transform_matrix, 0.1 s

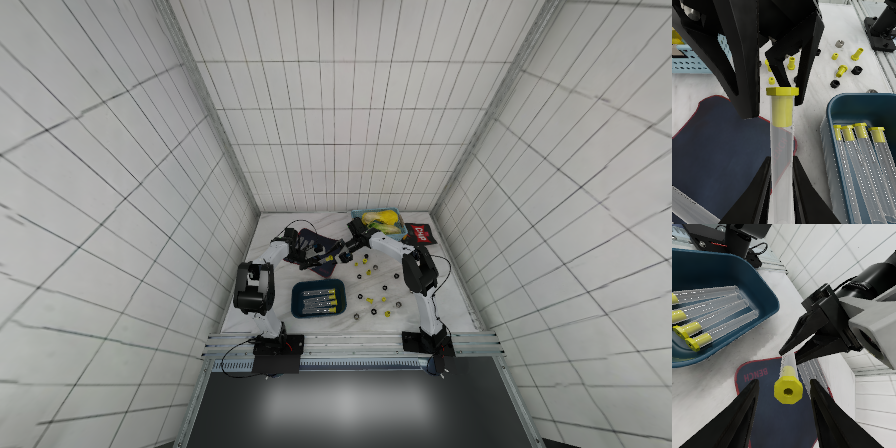R 329 92 139, -28 85 -44, 59 52 62, 52. L 319 150 112, 5 -76 -65, -100 -8 2, 18. Camera -126 69 923, 64 0 -76, -1 -100 0
right matrix: -0.754 0.595 -0.279 0.329 0.091 0.515 0.852 0.092 0.650 0.617 -0.443 0.139; gripper: 0.052
left matrix: 0.067 -0.996 0.050 0.319 -0.647 -0.082 -0.758 0.150 0.759 0.018 -0.650 0.112; gripper: 0.018

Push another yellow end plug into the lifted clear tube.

right matrix: -0.760 0.586 -0.279 0.333 0.080 0.512 0.855 0.081 0.644 0.628 -0.436 0.149; gripper: 0.054
left matrix: 0.066 -0.996 0.056 0.320 -0.649 -0.085 -0.756 0.152 0.758 0.013 -0.653 0.114; gripper: 0.003
